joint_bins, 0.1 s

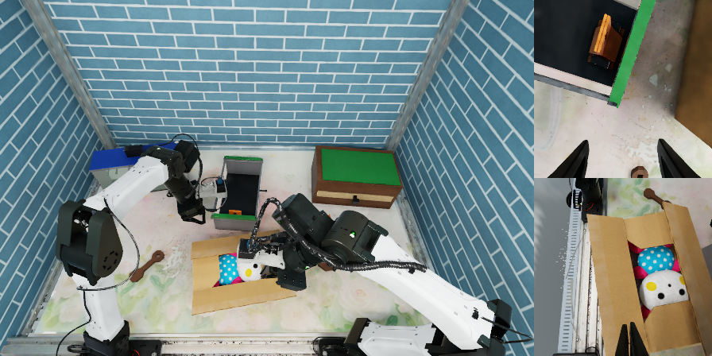R joints 54 66 77 -71 -19 -31, 111 -63 259, 0 57 -82, 100 -1 -1, 0. L joints -20 112 98 -72 15 53, 352 130 125, -2 -28 -96, -96 -27 9, 60. Camera -132 -48 875, 64 -2 -77, -1 -100 2

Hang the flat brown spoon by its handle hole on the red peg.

128 128 128 128 128 128 0 130 123 119 131 125 123 164
